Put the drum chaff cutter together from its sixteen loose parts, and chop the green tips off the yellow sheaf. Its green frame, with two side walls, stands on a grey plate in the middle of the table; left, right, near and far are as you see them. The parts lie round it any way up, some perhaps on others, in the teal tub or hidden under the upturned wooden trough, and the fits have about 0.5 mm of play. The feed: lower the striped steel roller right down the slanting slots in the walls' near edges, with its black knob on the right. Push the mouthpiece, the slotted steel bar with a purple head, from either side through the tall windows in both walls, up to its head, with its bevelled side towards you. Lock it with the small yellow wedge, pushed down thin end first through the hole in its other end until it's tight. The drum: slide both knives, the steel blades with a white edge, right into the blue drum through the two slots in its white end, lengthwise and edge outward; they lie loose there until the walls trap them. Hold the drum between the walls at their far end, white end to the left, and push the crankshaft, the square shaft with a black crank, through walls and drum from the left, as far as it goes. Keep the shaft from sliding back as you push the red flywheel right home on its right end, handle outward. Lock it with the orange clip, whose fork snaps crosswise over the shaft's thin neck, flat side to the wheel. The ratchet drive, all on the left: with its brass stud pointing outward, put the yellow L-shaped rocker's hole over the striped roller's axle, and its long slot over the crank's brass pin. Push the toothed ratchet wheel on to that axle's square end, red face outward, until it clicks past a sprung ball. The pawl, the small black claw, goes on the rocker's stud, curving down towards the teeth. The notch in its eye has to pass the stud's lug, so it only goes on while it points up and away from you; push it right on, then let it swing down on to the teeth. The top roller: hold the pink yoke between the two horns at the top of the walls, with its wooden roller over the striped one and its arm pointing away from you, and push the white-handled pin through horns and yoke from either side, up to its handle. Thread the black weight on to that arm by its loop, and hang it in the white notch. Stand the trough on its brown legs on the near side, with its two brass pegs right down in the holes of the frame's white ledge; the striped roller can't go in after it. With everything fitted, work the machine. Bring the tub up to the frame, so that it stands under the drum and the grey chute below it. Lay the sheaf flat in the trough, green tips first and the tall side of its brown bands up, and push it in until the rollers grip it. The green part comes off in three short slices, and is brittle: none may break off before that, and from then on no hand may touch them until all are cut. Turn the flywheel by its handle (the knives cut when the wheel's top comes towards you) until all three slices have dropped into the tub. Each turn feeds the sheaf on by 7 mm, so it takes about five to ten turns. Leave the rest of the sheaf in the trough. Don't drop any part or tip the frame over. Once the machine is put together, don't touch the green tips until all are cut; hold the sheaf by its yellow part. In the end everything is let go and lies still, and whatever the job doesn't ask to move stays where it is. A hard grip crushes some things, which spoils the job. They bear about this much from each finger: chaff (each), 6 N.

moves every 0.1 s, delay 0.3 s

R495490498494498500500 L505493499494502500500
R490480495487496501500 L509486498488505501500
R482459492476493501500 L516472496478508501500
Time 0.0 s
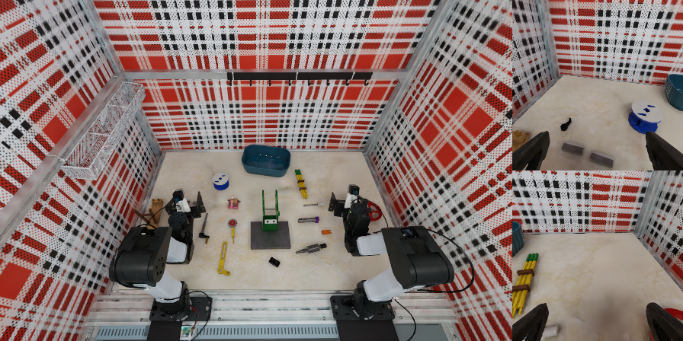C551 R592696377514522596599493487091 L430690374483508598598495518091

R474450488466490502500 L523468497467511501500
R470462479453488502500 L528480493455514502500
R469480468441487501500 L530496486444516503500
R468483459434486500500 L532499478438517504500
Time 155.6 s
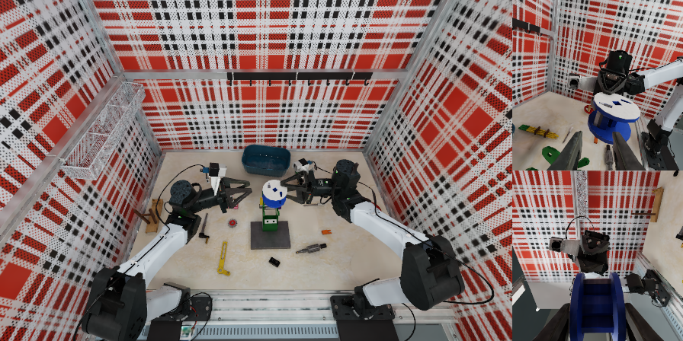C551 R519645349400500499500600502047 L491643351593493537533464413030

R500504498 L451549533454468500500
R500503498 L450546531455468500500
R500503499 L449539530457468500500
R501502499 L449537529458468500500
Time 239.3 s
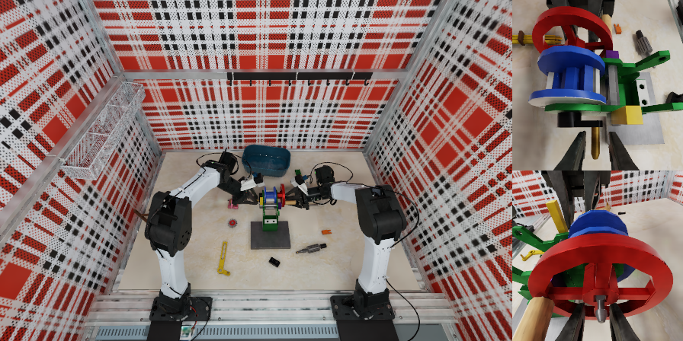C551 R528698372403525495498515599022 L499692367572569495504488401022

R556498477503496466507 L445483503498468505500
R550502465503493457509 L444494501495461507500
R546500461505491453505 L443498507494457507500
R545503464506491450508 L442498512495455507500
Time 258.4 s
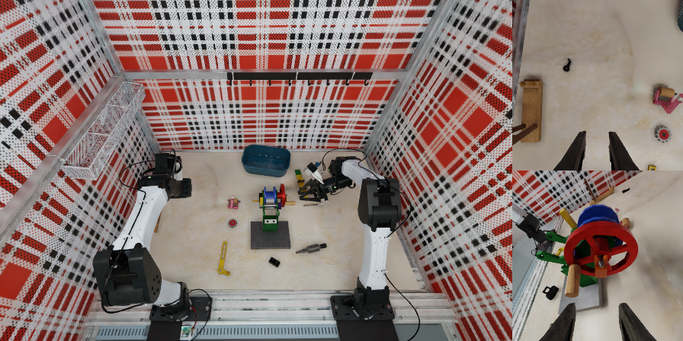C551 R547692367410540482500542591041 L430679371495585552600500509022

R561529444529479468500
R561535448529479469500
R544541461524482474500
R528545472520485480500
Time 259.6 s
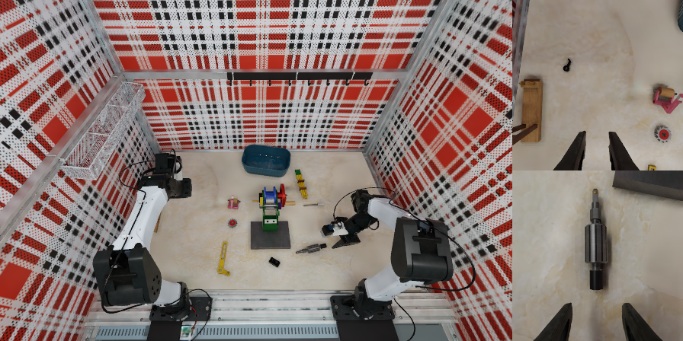C551 R572714334451586489476499597045 L430679371495585552600500509022

R502497497
R501497497
R501498497
R500499497
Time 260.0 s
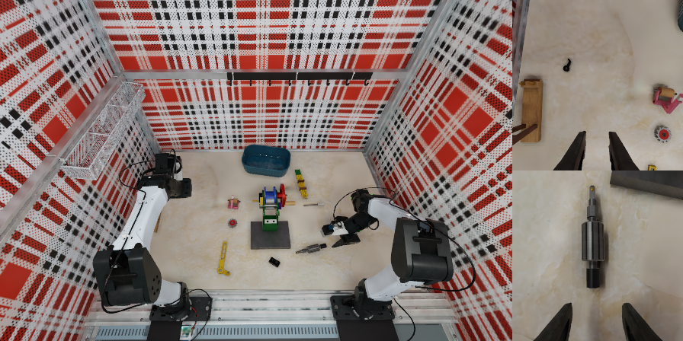C551 R572713334451587490476498597045 L430679371495585552600500509022

R500500497
R500500498
hold
hold
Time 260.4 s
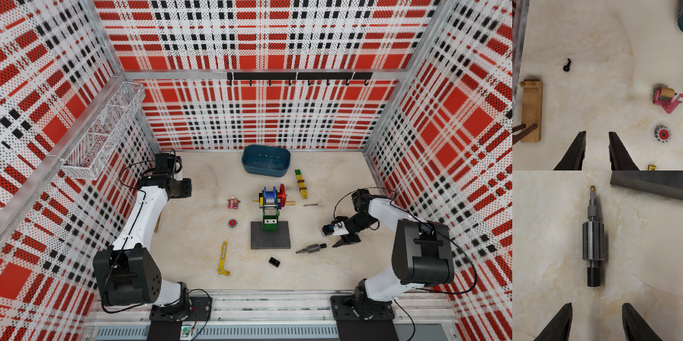C551 R572713333451587490476498597045 L430679371495585552600500509022

hold
hold
R495508499
R492514498
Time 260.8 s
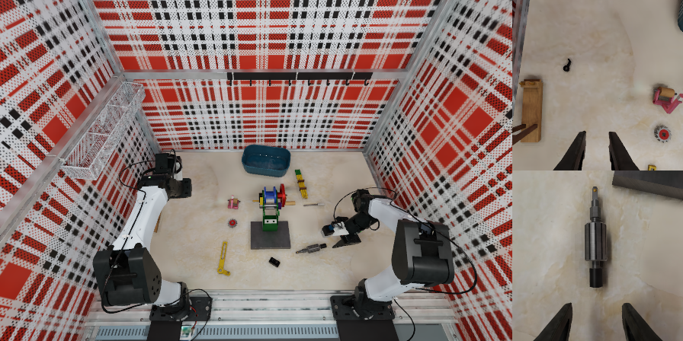C551 R572713333451587489477499597045 L430679371495585552600500509022

R491516499
R491515504
R492514507
R493514506
R493514505
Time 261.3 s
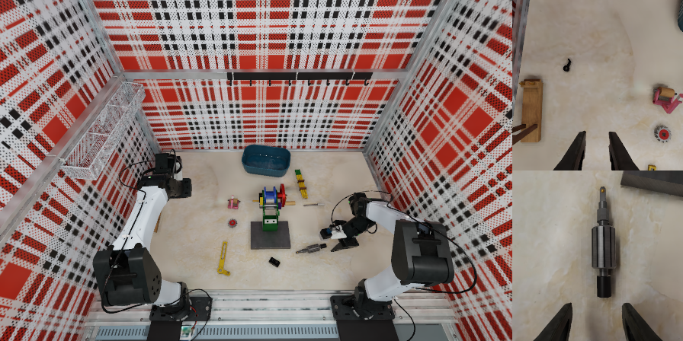C551 R570717331452587488476500597045 L430679371495585552600500509022

R494511505
R494510505
R494510505
R493511504
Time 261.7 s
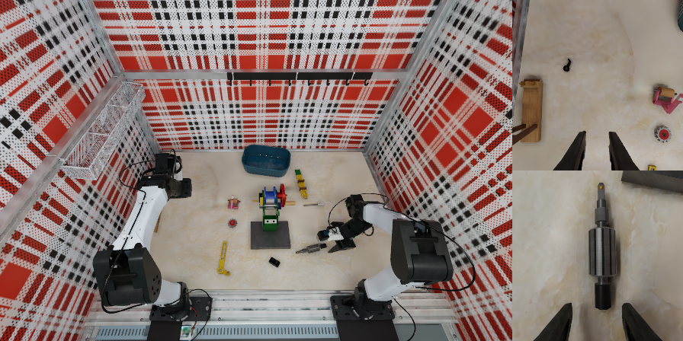C551 R569720331452587489476500597045 L430679371495585552600500509022

R494509504
R496507504
R497504505
R497504504
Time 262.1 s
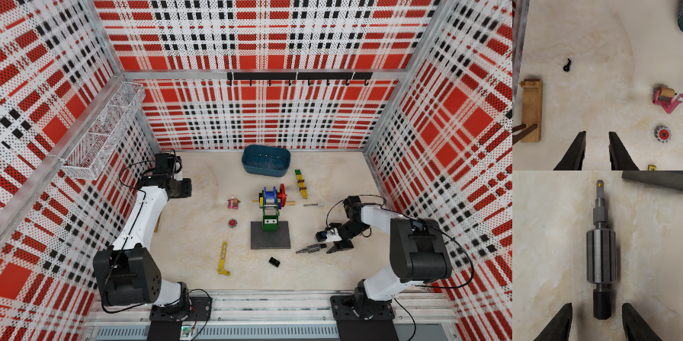C551 R568722331452587489477500597045 L430679371495585552600500509022

R497504503
R497504503
R497503502
R497501502
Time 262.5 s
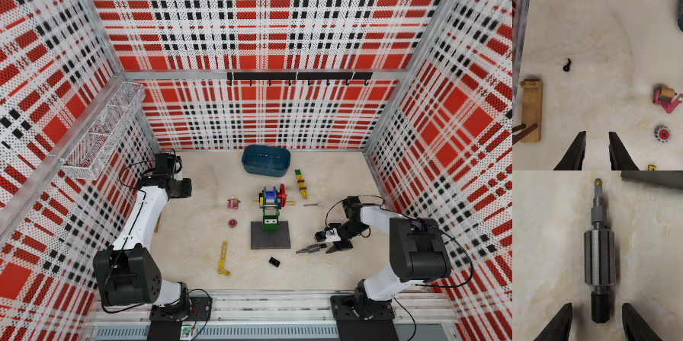C551 R568722331452587489477499597045 L430679371495585552600500509022

R498500501
hold
hold
hold
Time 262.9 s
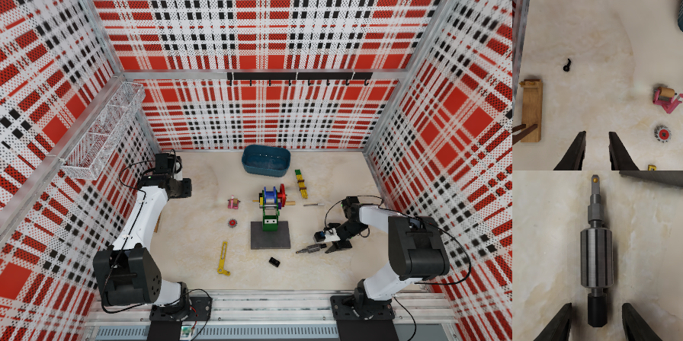C551 R567723332452587490477499597045 L430679371495585552600500509022

R499499499500501501462
R500500499500501501462
R500500500500500500480
R501499501500500500492
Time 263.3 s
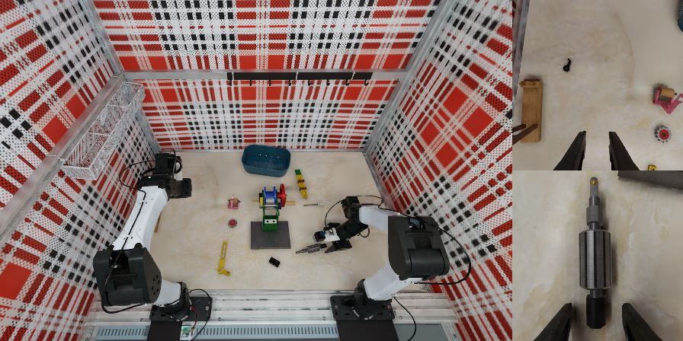C551 R567723332451587490477498597022 L430679371495585552600500509022

R501499501500500500492
R501499500500500500492
R500499500
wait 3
R501491501
R501483501500501500490
R496469501504501500490
R490456503509501501490
R479454505520502503490
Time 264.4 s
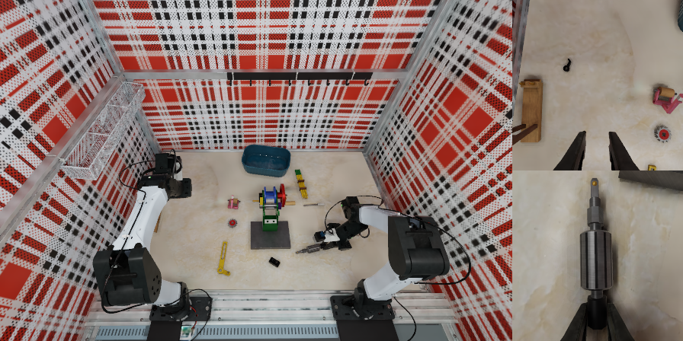C551 R567722331451587489477500597016 L430679372495585552600500509022

R469459506526504504490
R462468505531506506490
R461473509532508507490
R462471518535510508490
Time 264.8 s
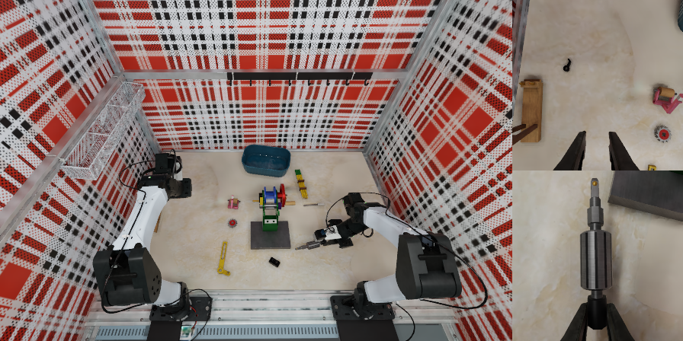C551 R561710331450587506476480595016 L430679372495585552600500509022

R461466528539512509490
R460460533542513511490
R459455535544514512490
R459449538546515514490
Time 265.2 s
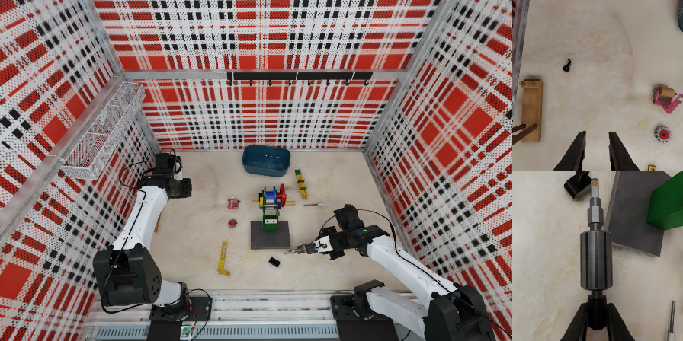C551 R550707326448582525476458588016 L430679372495585552600500509022

R459442540548516516490
R459435541550517519490
R458428540551517522490
R462429543547517525490
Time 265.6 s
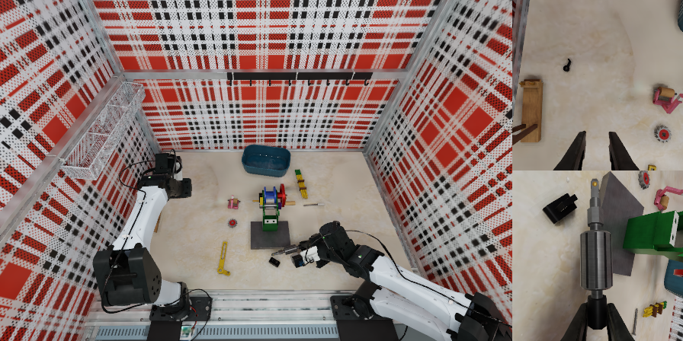C551 R538706327448568551474430567016 L430679372495585552600500509022

R466429545543515526490
R477436548535514526490
R484442547528511526490
R489446540523509525490
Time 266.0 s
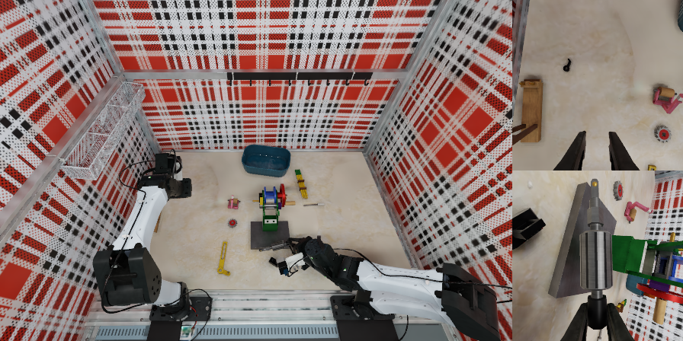C551 R529705332449552568476415547016 L430679372495585552600500509022

R492446534520507524490
R489445523518504523490
R491447517515503521490
R492449514514503519490
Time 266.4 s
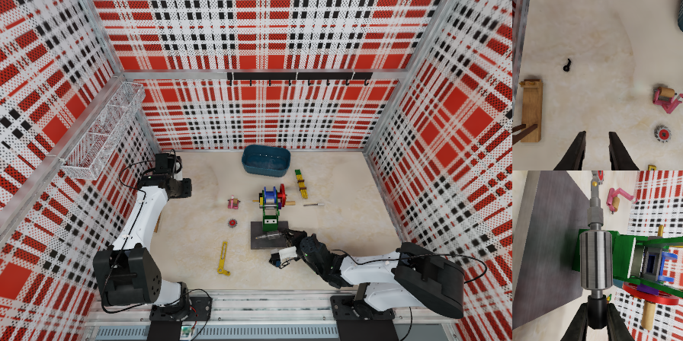C551 R527705342451541577482409537016 L430679372495585552600500509022

R493452512513504518490
R494452512513504518490
R494453512513504518490
R494455511512504517490
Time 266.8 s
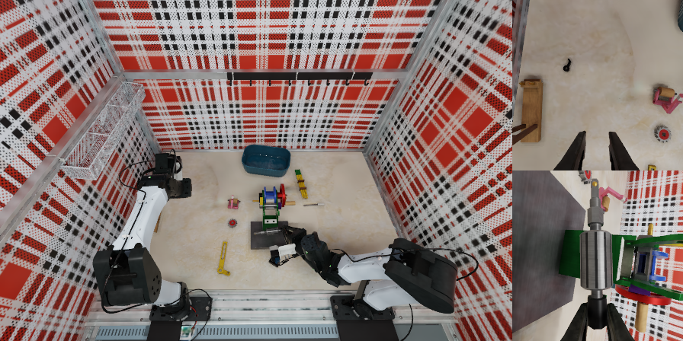C551 R526703342450538578484408535016 L430679372495585552600500509022

R495459510511503515490
R496464509509503513490
R496470507508502511490
R496476506506501509490
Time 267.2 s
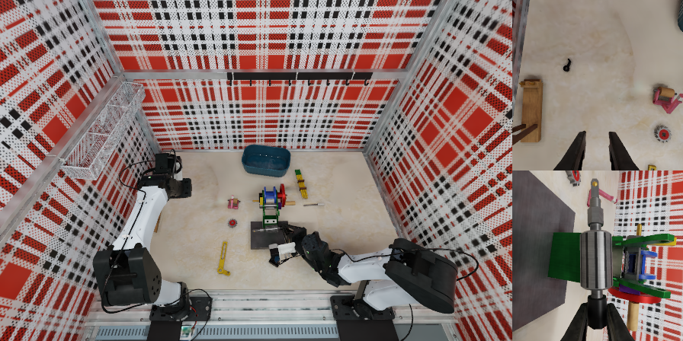C551 R525699344449532580489406531016 L430679372495585552600500509022

R496482504504501507490
R496487503503500505490
R497491502502500504490
R498495500
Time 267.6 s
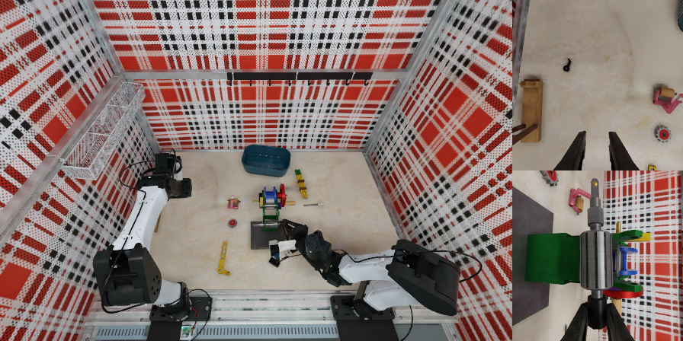C551 R525694345449525582496404527016 L430679372495585552600500509022

hold
R499502499
R499503499
R499503499
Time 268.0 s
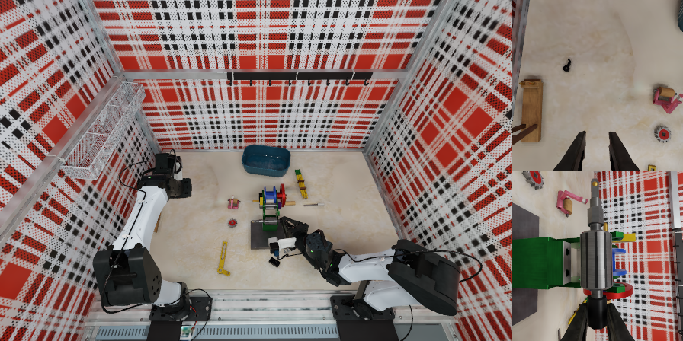C551 R524691346448521583500403524016 L430679372495585552600500509022

R499503499
R500502500
R500502500
R500502500
R499502499
R500502500
R501504502
R502505505501501499490
R502504504
R501501503
R501497501
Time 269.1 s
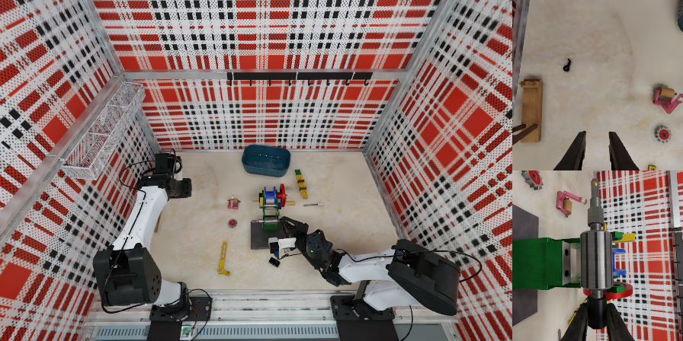C551 R524692346449522583500403525016 L430679372495585552600500509022

R500497501
R501498500
hold
hold
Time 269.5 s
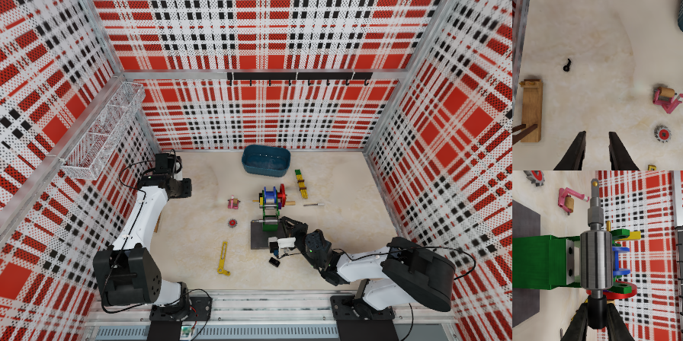C551 R525693347449521583500403525016 L430679372495585552600500509022

hold
hold
R501502499
R501503499
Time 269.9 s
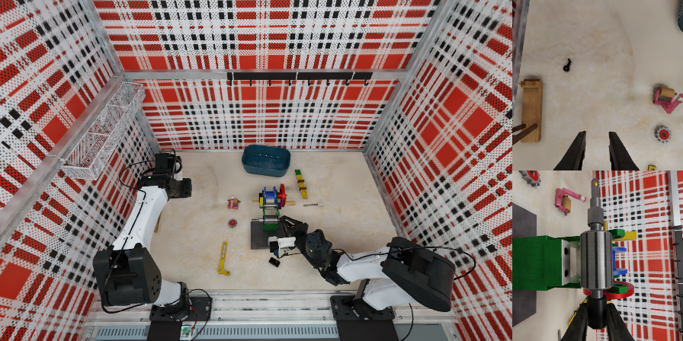C551 R525692347449520584501403524016 L430679372495585552600500509022

R501503499
R501503499
R501503499
R501503499
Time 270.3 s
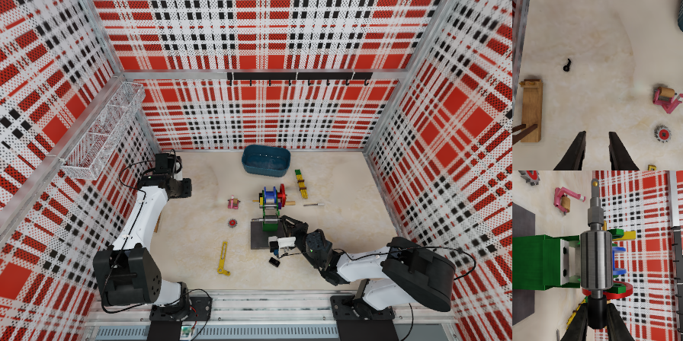C551 R525692347449520584500403523016 L430679372495585552600500509022

R501503499
R501502499
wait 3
R500502503
R500504505
R499504506
R498503507
R497500507
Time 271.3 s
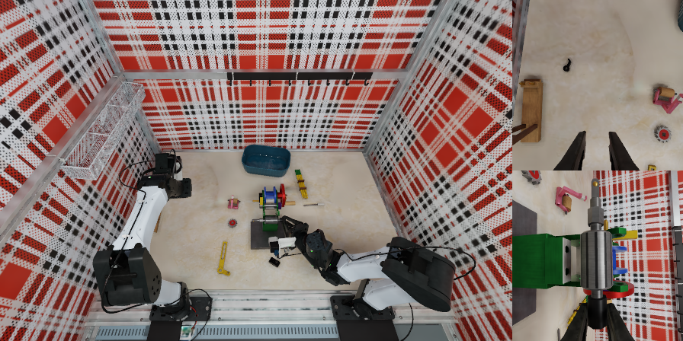C551 R525693347449521584500403524016 L430679372495585552600500509022

R496497507
R496494505502498502490
R495493503502498502490
R496493503
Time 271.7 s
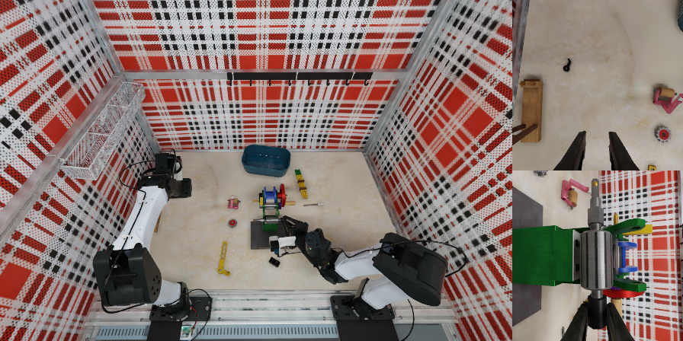C551 R526696349450523583498403525016 L430679372495585552600500509022

R497493503
R497494503
R496494502
R496495502
